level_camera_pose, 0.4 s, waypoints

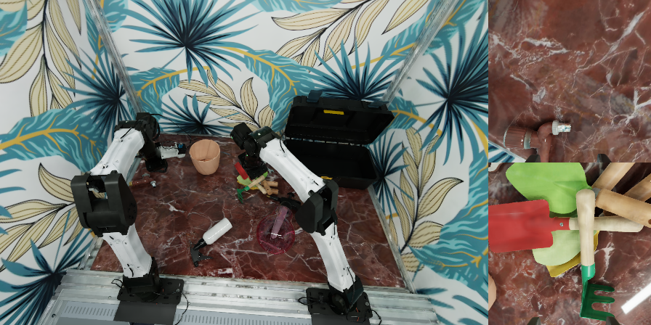R 49 657 494, 0 96 28, 54 23 -81, 42. L -301 659 513, 5 97 22, 38 19 -91, 38. Camera 817, 2 77 63, 100 -3 0
R512664373500596528554523419042 L425665378505597522538519409038

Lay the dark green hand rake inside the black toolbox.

R512667373502597524555519418042 L410673380495599516530517406038
